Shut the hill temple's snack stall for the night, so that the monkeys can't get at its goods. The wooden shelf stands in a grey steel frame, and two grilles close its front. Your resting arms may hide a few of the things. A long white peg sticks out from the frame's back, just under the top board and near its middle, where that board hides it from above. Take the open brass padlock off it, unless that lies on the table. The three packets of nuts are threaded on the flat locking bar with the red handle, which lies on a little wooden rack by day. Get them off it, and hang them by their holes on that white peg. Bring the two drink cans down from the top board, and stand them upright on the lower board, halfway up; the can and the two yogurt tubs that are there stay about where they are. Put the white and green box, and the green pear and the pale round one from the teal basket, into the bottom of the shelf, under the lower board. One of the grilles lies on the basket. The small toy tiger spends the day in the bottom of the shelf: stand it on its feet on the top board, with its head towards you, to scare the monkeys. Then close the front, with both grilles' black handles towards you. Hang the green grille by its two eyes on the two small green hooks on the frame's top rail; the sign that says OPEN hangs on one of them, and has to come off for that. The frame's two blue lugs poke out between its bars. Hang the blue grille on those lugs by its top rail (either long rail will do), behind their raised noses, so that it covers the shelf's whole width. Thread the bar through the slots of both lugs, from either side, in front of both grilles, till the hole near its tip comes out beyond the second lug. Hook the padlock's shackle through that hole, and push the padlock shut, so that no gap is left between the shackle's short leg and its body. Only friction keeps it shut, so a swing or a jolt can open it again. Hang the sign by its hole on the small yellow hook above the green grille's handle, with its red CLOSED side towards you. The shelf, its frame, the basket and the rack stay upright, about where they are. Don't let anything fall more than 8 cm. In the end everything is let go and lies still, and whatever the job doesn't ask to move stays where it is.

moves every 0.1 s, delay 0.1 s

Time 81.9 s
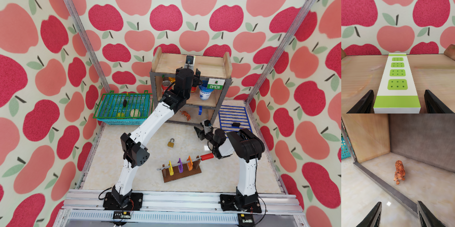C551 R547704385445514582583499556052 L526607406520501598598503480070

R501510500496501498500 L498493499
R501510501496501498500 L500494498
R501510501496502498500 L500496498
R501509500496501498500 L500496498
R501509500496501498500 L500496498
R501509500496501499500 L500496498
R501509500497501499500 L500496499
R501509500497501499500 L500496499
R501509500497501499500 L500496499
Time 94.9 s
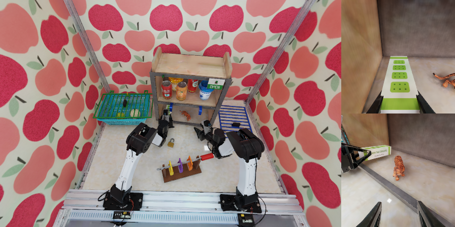C551 R547707385446518582583500555052 L497707412514511598599500486039

L499502502
L499502502
L499502502
L499502502
L499502502
L499502502
L499502502
L499502501
L498501501
hold
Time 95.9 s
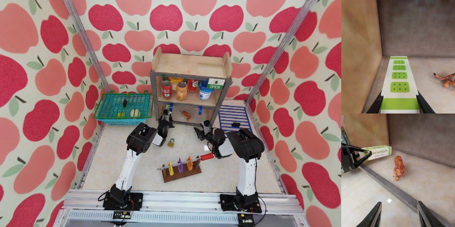C551 R547707385446518582583500555052 L497708412514511598599501486039

hold
hold
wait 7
R495506509498501499500 L501502500
R489511517495501498500 L501504500
R483513526495501498500 L500506499
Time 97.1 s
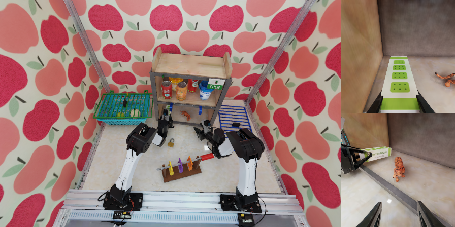C551 R546705386445516582583499555052 L497708412514511598599501486039

R481520527493501498500 L500507499
R482528527491501497500 L500506499500501500520
R483531527491501497500 L500505499499500500520
R484526526492501498500 L499501496498500501513
R483518526495501499500 L497498493497500501500
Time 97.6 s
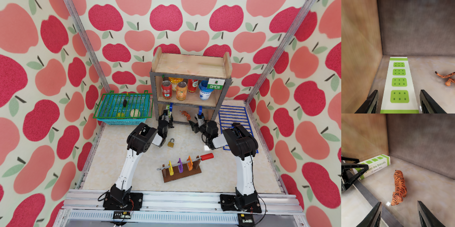C551 R537703401445515582583498556052 L497709412514511598599501486057

R486522521496501500500 L499492486498499501500
R487523520497501500500 L500487480500499500500
R493524512497501500500 L500484475
R498524504495501499500 L499482473503499498500
R502524499494500499500 L501484468503500497500
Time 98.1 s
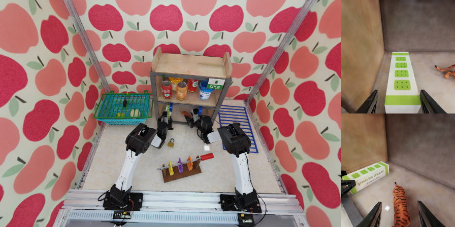C551 R532703408445513583583497556052 L495709408514513598599502486057

R502523499494500499500 L501486466502501497500
R502523499494500499500 L503484466502506497512
R502523499494501499500 L506481467503510497512
R502523499494501499500 L503477469503514497506
R502523499494501499500 L502476470503517497500
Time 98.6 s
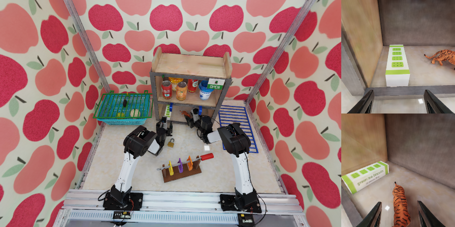C551 R532703408445513583583497556052 L495709395519514597598502480069

R502523499495500499500 L502474465502521498500
R502523499495500499500 L501472460502524498500
R502523499495500499500 L503477468501519498500
R502523499495500499500 L507479465501521498500
R502523499495501499500 L509482459499523499500
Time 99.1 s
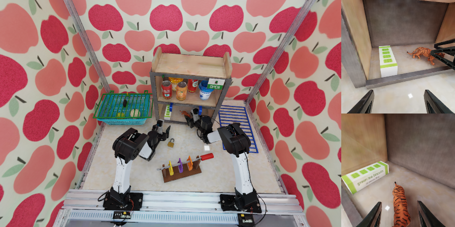C551 R532704408445513583583497555052 L494702383541514590591500459069

R502520499495501499500 L506488463498519500500
R502514499496501499500 L506483463499520499500
R502513499496500499500 L507483459498522499500
R501513499496500499500 L504490462497519500500
R501513499496500499500 L505487459498520500500
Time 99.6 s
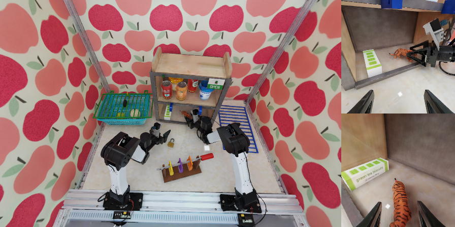C551 R532706408445515582583498555052 L494695371561512579579498439069

R502512499497500500500 L506488456498523499500
R502512499497500500500 L504493459496520500500
R502511500497500500500 L504490457497521499500
R502512500497501499500 L505490453497523499500
R502512500497501499500 L503496457496519500500
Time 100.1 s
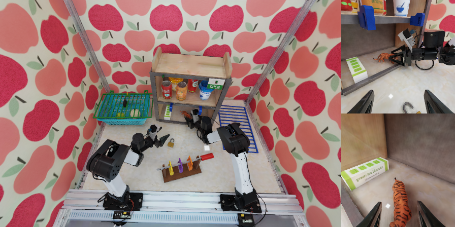C551 R532706408445515582583498555052 L494687359577509563564498423069

R502511500 L503494455497521499500
R502512499 L503493452496523499500
R501511499 L501496457496519499500
R501512499 L501490457498520499500
R501512499 L501491458498520499500
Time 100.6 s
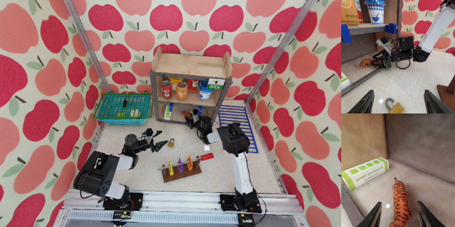C551 R532706408445515582583498555052 L493680346589505544545499410069

R501511499 L500492462498518499500
R501512499 L501494464497517499500
R501511499 L501498467496515500500
R501511499 L500499470495512500500
R501512499 L499500474495510500500
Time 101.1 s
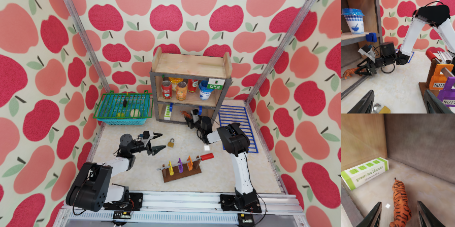C551 R532706408445515582583498555052 L493673337596501527527503404069

R501512499 L499502478495508500500
R501512499 L499506483494506500500
R501511499 L499505485495505500500
R501511499 L499504485495505500500
R501511499 L498502484496505500500
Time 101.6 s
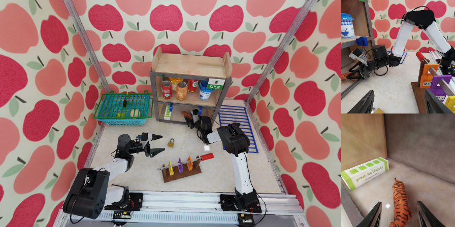C551 R532706408446515582583498555052 L492670332598500518518504402069

R501511499 L498501484496505500500
R501511499 L499503486496504501500
R501510499 L499506489495503501500
R501508499 L500507492494502501500
R501504500 L500507494495501500500
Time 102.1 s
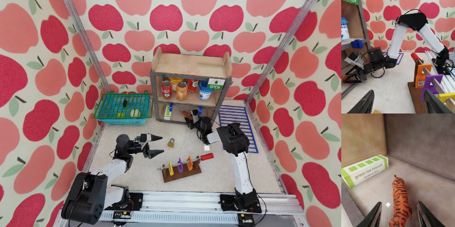C551 R532708408446517582583499555052 L492669329599500515515505401069

L500506494495500500500
L500506495496500500500
L500507495495500500500
L500507494495500500500
L500507495495500500500
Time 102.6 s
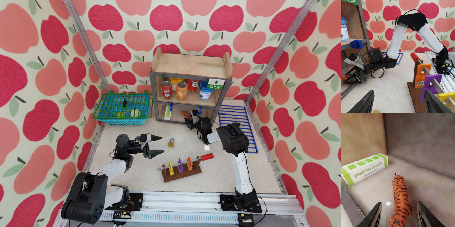C551 R532709407446518582583499555052 L492669329599500514514506401069

L500507495495500501500
L500507495495500501500
L500507495494500500500
L500506495495500500500
L500506495496500500500
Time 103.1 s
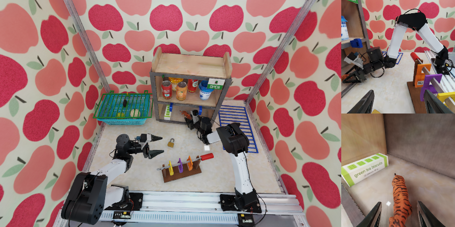C551 R532709407446518582583499555052 L492669329599500514514505401069

L500506495496500500500
L500506495495500500500
L500507495495500500500
L500507495495500500500
L500507495495500500500
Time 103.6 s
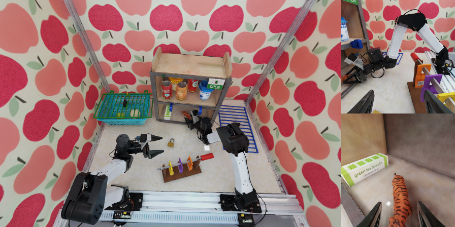C551 R532709407446518582583499555052 L492669329599500514514506401069

L500507495495500501500
L500508495494500501500
L500508495494500500500
L500506495495500500500
L500506495496500500500
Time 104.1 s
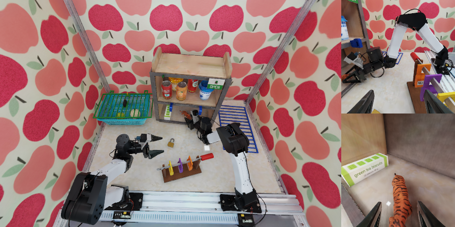C551 R532709407446518582583499555052 L492669329599500514514505401069

L500506495496500500500
L500507495495500500500
L500507495495500500500
L500507495495500500500
L500507495495500501500
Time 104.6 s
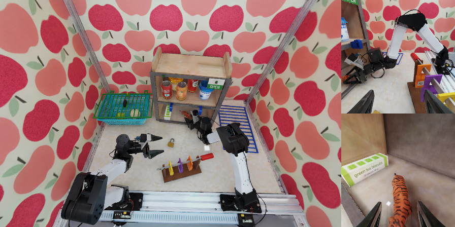C551 R532709407446518582583499555052 L492669329599500514514506401069

R500499500500500501460 L500508495495500501500
R500499500501500501460 L500508495494500501500
R500484499505500503468 L500506495495500500500
R499468497510499505473 L500505495496500500500
R499470496512499507473 L500505495496500500500
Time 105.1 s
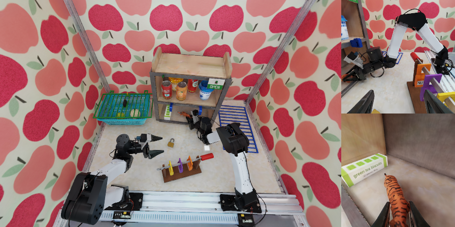C551 R532709408446517583584499555028 L492669329599501514514505401069

R499475494513499508473 L500506495496500500500
R495481491513496508490 L500506495496500500500
R491489487511493507490 L500506495496500500500
R486490477508489505490 L500506495495500500500
R481484468507485504490 L500507495495500500500
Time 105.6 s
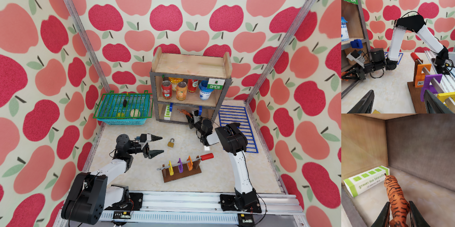C551 R532704407444503583583499556028 L492669329599500514514505401069

R476482460507482501490 L500506495495500500500
R472482456507480499490 L500506495496500500500
R481479459509480495490 L500505495496500500500
R491480463510481492490 L500505496496500500500
R502479467510483490490 L500505496497500500500
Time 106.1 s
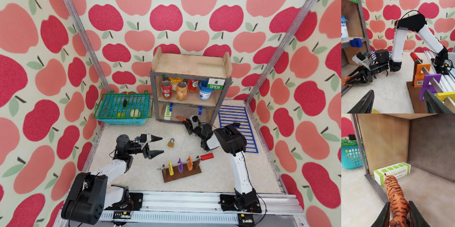C551 R525705394429502570570497571028 L492669329599500514514504401069

R507477467510484489490 L500505496497500500500
R518466468509488490490 L500505496497500500500
R523457466508492491490 L500505496496500501500
R526446468504499495490 L500505496496500501500
R527441471500505499490 L500505496496500501500
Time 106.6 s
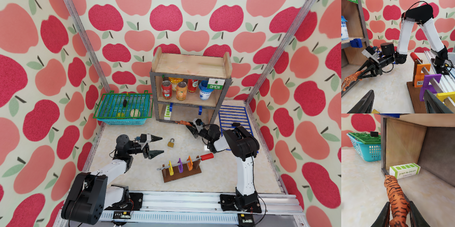C551 R530697382421507561560487579028 L492669329599500514514504401069

R522441474496510502490 L500504496
R519444477492514503490 L500504497
R517443482490519505490 L500503497
R517442486488522506490 L500503497
R516442487487523506490 L500503497
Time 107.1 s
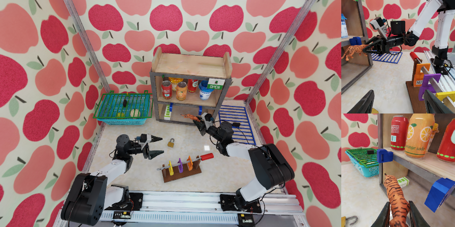C551 R537669374430503571570489570028 L492670328599501514514503401069

R518442491487524505490 L500503497
R519439491488524502490 L500503497
R520438488489524500490 L500503497
R523442483489522497490 L500503497
R525446481489521495490 L500503497
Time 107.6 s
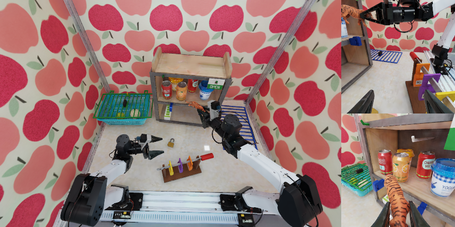C551 R540639369449504586586499551028 L492670328599501514514502401069

R528452480488520492490 L500503498
R529455480487519490490 L500503498
R535454481488519490490 L500503498
R540452483489520491490 L500502498
R542457495491520495490 L500502498
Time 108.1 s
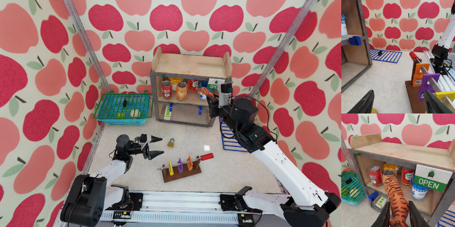C551 R547610364469512594595497532028 L492670328599501514514502401069

R543461505493519499490 L500502498
R532472520495514501490 L500503499
R523479530497510502490 L500503499
R511491536498505501490 L500502499
R504498537 L500502499
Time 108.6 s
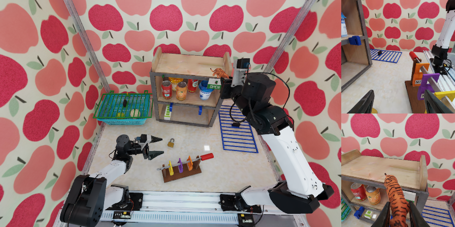C551 R557592372488514598599499513028 L492670328599501514514501401069

R501499537500500499490 L500502499
R500495521 L500502499
R499493521 L500502499
R500491524503498501490
R501489524503499501490
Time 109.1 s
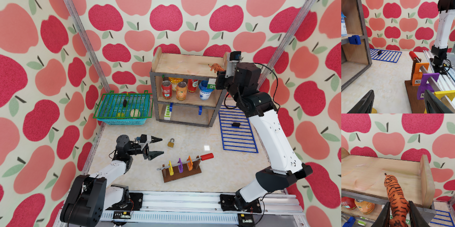C551 R558595388490518598599500510028 L491670328599502514514501401069

R500494525
R499497523
R500494514
R501492511504500500490
R500490509505500501490
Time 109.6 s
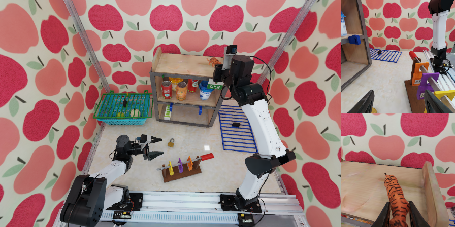C551 R557597399491518598600500509028 L491670328599502514514501401069

R500487506506500501490
R500490504505500501490
R502494501503500500490
R502496500
R502500501501500499490
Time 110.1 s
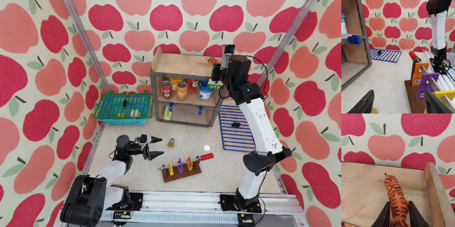C551 R556598402491517598600500509028 L491670328599502514514501401069

R501503501
R502502500
R502504501500500499490
R502499498
R503493496
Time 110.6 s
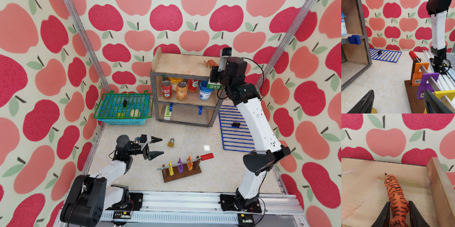C551 R556602404491520598600500509028 L491670328599502514514501401069

R503493496
R503493496
R503493496
R503493496
R503493495
R504493495
R504493494
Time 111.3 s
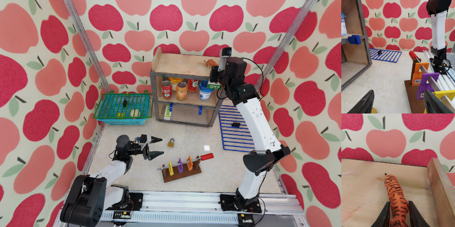C551 R556602404491519598600500509028 L491670328599502514514501401069

R504493494
R504493494
R504493494
R504493494
R504494494
R504493494
R504493494
R504493494
R504493494
R504493494
R504493494
R504493494
R503493494
R502494494
R501494495
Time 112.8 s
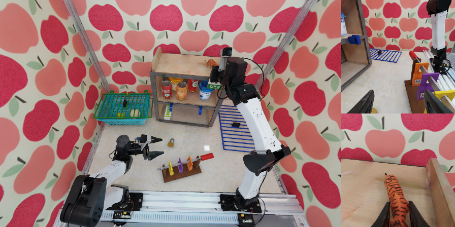C551 R556602404491518598600500509028 L491670328599502514514501401069

R501495496
R500497497
R500497497
R501497496500504500490
R501497495499509501490
R500497495499511501490
R500495496500512501490
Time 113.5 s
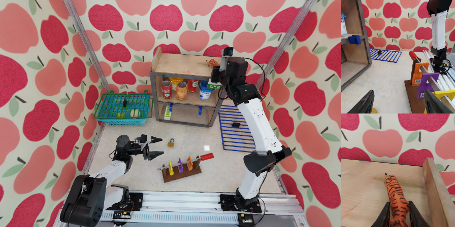C551 R558601403495519598600499505028 L491670328599502514514501401069

R497502502499511501490
R497511507498511501490
R497513510498509501490
R496510510499507501490
R496508508499505501490
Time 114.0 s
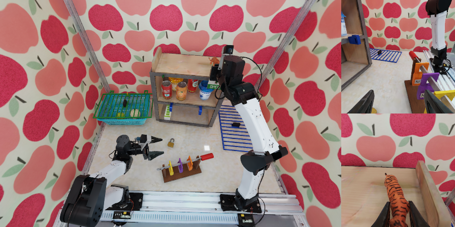C551 R558598401506517598600499494027 L491670328599502514514501401069

R495510506499503501490
R495513505
R494514505
R495508503
R496498500
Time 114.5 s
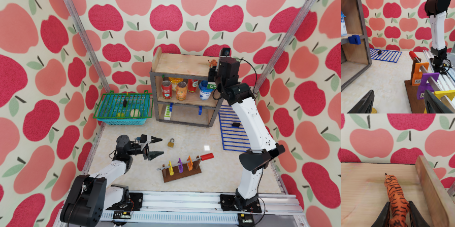C551 R558602403509519598600498491027 L491670328599502514514501401069

R496498498
R496499498
R496499498
R496499498
R496499498
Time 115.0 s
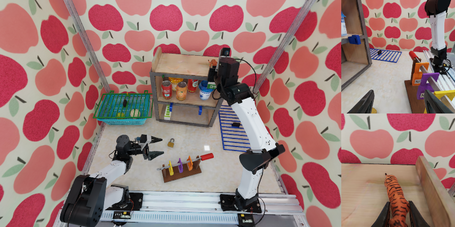C551 R558602404509518598600498491027 L491670328599502514514501401069

R496499498
R496499498
R496499498
R496499498
R497498498
R498499498
hold
